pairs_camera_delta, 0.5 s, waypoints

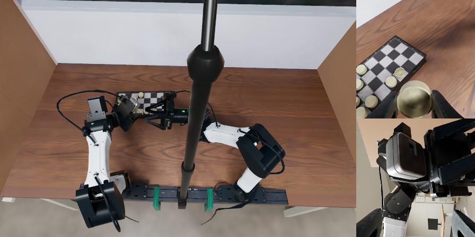R -110 -14 796, -99 -4 -13, -13 59 79, 58. L -173 -25 891, 57 -27 78, 68 68 -27, 30. Camera 996, 1 -51 -86

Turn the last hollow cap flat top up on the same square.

R: position x=-1 y=+0 z=+0 rotation rx=+0.1 ry=-1.6 rz=-2.0 grip=+1 | L: position x=+22 y=+26 z=-83 rotation rx=+7.5 ry=+12.9 rz=-9.5 grip=-5
